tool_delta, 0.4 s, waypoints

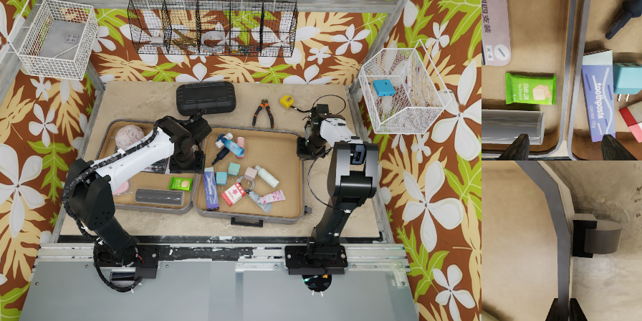R 252 906 504, -15 99 7, 98 15 -8, 9. L -151 831 408, 2 100 8, 100 -1 -2, 62. Camera 958, 2 88 47, 100 -2 0

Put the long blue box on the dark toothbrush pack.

R500500500500500500496 L473545525502493483498
